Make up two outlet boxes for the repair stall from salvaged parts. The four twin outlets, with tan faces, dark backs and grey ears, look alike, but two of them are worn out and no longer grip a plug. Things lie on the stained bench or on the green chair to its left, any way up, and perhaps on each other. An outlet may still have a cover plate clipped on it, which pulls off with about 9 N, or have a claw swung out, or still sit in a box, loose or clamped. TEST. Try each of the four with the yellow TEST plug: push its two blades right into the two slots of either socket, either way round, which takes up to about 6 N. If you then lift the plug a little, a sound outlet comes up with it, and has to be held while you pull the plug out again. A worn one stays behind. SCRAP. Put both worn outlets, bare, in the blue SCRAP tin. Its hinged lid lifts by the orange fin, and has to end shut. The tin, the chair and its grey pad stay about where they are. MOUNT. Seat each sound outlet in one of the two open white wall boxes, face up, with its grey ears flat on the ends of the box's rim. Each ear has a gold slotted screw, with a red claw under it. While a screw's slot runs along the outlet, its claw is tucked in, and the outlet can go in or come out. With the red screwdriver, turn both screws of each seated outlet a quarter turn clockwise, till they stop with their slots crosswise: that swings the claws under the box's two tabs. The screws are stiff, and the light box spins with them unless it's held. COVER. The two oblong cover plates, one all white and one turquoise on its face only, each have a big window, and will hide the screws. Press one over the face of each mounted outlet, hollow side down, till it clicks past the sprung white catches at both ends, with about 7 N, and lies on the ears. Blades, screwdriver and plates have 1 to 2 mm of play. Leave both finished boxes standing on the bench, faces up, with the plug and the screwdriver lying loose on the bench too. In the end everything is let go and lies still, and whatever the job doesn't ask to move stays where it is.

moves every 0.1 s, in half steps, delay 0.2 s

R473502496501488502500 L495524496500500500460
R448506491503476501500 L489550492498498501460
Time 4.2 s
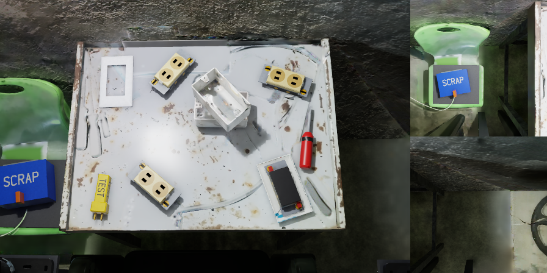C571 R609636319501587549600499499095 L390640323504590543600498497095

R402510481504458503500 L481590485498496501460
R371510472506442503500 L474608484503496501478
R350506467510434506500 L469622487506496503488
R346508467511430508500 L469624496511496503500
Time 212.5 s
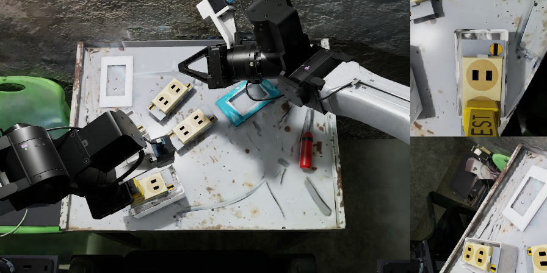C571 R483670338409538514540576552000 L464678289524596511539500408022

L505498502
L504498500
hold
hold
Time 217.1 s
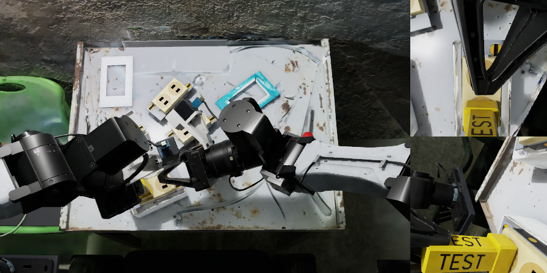C571 R472688292408533480523588541000 L466684290528595512539500408022

R492528502
R494530501
R494532501497502495500
R497528499
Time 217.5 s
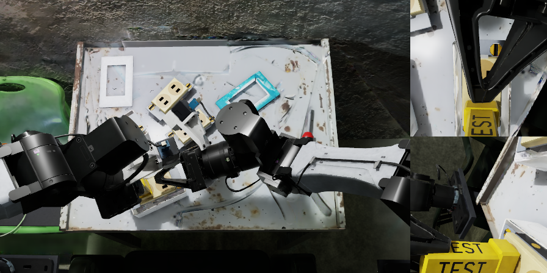C571 R472688293407532481523589541000 L466684290528595512539500408022

R498520496
R498508496
hold
hold
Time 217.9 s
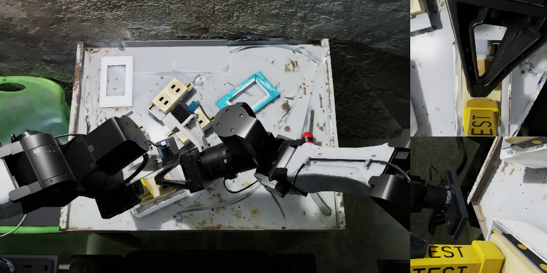C571 R471692293408534481525589539000 L466684290528595512539500408022

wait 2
R502512504
R502522508
R504530507
R503530505
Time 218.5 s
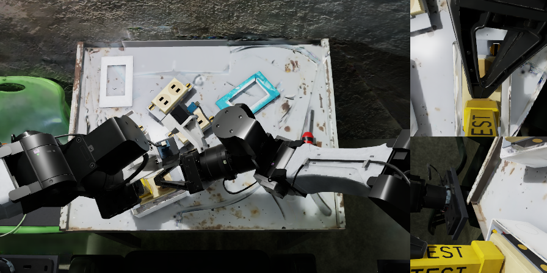C571 R471693292408534481525588539000 L466684290528595512539500408022

R504524503
R503520501
R504518500
R506520499
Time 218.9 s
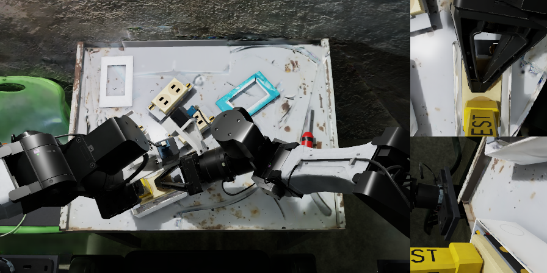C571 R470696293408533481524589540000 L466684290528595512539500408022

R509520500
R511520499497500495500
R511522499497500495500
R510522497496500493500
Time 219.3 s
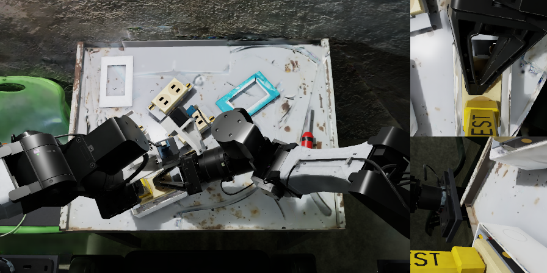C571 R470696293407532482522589541000 L466684290528595512539500408022

R510520497496500493500
R511520499496500493500
R510520497496500493500
R510520497496500493500
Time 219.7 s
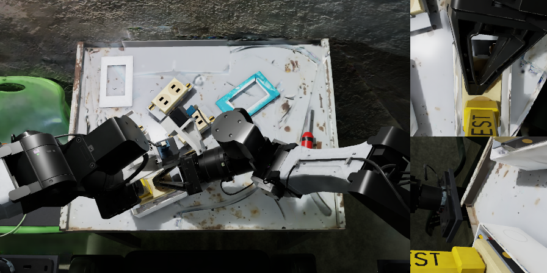C571 R470696293407531481522589541000 L466684290528595512539500408022

R510520497496500493500
R510520497496500493500
R510518497499500494500
R510518497499500494500
R508518498499500494500
R508518498497500495500
R507516496497500495500
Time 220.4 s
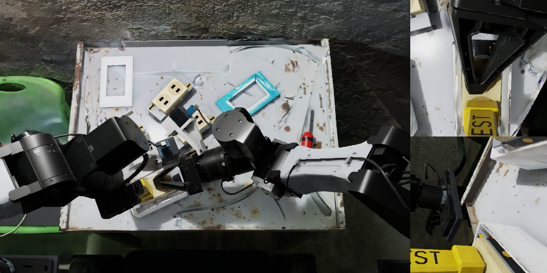C571 R470696293407531481521589541000 L466684290528595512539500408022

R505516497497500495500
R505516497497500495500
R505514497497500495500
R505514497497500495500
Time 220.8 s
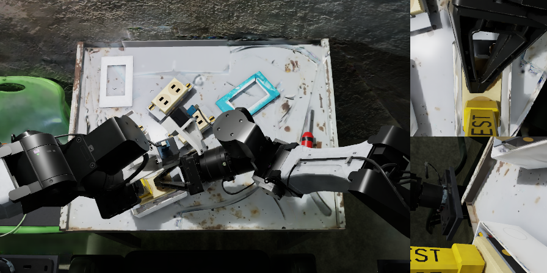C571 R470696293407531480521588542000 L466684290528595512539500408022

R505514497497500495500
R505514497496502493500
R505514497496502493500
R505514497497502495500
R505514497496502493500
R505514497496502493500 L500488500
R505514497496502493500 L500480500
R505516497496502493500 L500470500
R504516498496502493500 L500466500
R504514498496502493500 L499470498
R504514498496502493500 L494476497
